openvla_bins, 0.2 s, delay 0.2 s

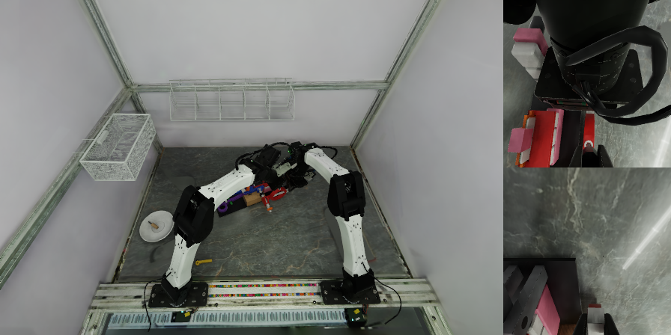R 182 100 971, -21 68 70, 41 71 -57, 12. L 129 54 872, 57 22 79, 46 71 -53, 12. Camera 871, 1 -64 -77

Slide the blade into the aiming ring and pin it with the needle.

129 129 128 128 129 127 0 127 130 130 126 128 126 0
